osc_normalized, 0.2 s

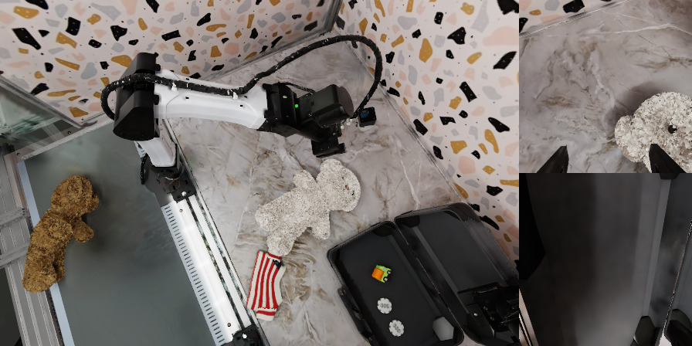R 540 -307 223, 54 -3 -84, -84 0 -54, 93. L 446 120 170, 65 -26 -72, -38 -93 0, 60. Camera 155 0 750, 11 22 -97, 89 -45 0

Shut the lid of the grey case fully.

[-0.116, 0.004, 0.008, 0.006, 0.002, 0.001, -1.00, 0.000, 0.000, 0.000, 0.000, 0.000, 0.000, -0.29]
